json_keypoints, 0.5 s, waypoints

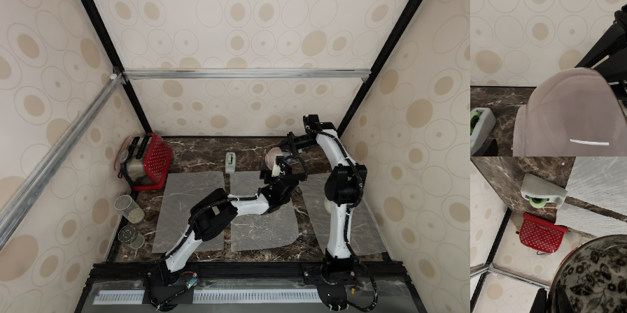R 476 -137 199, 11 85 -51, -94 -7 -32, 6. L 402 -112 187, 99 5 -9, 5 -100 -1, 87. Camera -124 64 881, 63 -1 -77, -1 -100 0
{"right": {"points": [463.7, -239.5, 260.4, 488.5, -136.0, 203.5, 464.3, -137.9, 195.3]}, "left": {"points": [282.2, -117.3, 198.0, 404.1, -164.7, 186.2, 399.0, -58.3, 187.1]}}

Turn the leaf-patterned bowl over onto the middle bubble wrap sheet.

{"right": {"points": [463.3, -239.2, 261.1, 485.3, -135.9, 203.2, 466.4, -137.5, 196.7]}, "left": {"points": [282.0, -117.9, 196.8, 402.7, -146.1, 186.2, 400.4, -80.9, 187.1]}}
